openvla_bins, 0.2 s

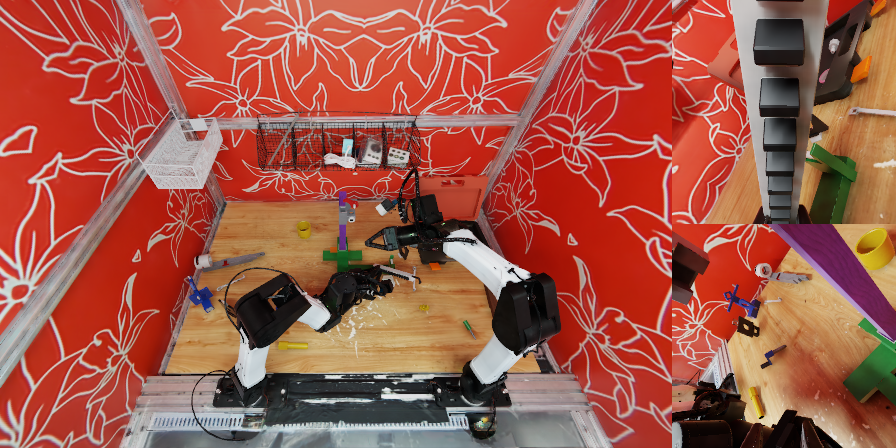R 103 55 810, -90 21 39, 40 1 92, 20. L 134 150 882, 69 -45 57, 40 89 21, 16. Camera 881, -1 -65 -76

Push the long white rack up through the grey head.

140 133 132 105 137 137 72 128 128 128 129 127 128 0
